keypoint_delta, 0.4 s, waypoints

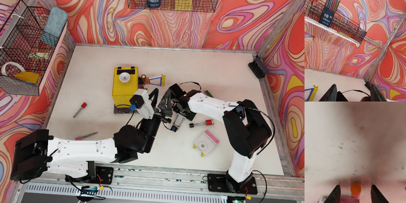R 169 838 397, 20 93 30, -83 0 55, 40. L 31 508 311, 35 -23 91, 79 -46 -42, 46. Camera 853, 0 88 48, 100 0 0

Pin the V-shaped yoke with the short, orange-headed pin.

R500500500465501522532500478 L500500500496502502503498498
